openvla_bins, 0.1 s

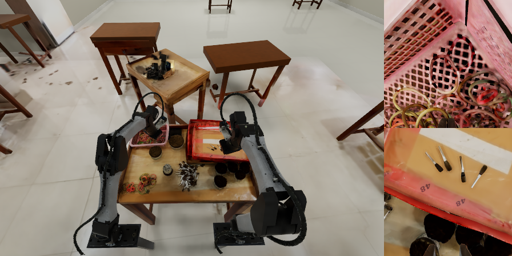R 164 100 742, -12 35 93, 95 -24 21, 22. L -224 52 969, 6 41 91, 81 51 -28, 3. Camera 816, 0 -65 -76

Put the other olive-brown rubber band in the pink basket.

128 128 128 128 128 128 60 128 128 128 128 128 128 1
